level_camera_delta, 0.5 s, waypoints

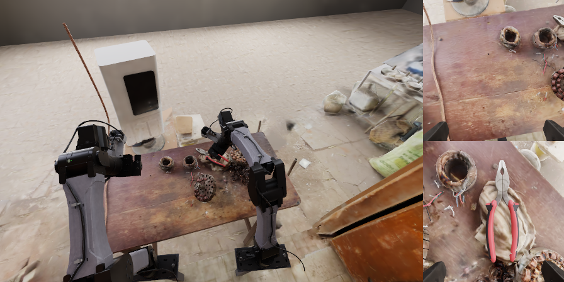R 21 712 535, -32 91 27, 52 -7 85, 91. L -302 545 333, -4 87 49, 100 0 8, 92. Camera 873, 0 77 64, 100 1 0

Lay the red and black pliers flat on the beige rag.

R502502502502498501501 L500500500
